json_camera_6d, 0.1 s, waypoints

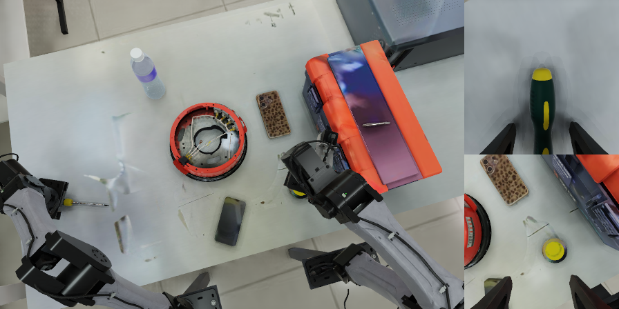R 182 45 780, 5 -15 99, 95 31 0, 63. L -507 136 931, -19 23 95, 12 -96 26, 57. Camera 949, 0 -25 -97
{"right": {"position": [0.182, 0.045, 0.780], "rotation": [0.309, -0.938, -0.157, 0.950, 0.312, 0.001], "gripper": 0.063}, "left": {"position": [-0.507, 0.136, 0.931], "rotation": [-0.975, -0.163, -0.150, 0.121, -0.959, 0.256], "gripper": 0.057}}

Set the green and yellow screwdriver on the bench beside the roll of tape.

{"right": {"position": [0.210, 0.019, 0.746], "rotation": [0.466, -0.852, -0.239, 0.873, 0.486, -0.031], "gripper": 0.053}, "left": {"position": [-0.505, 0.141, 0.937], "rotation": [-0.975, -0.163, -0.149, 0.120, -0.958, 0.259], "gripper": 0.058}}
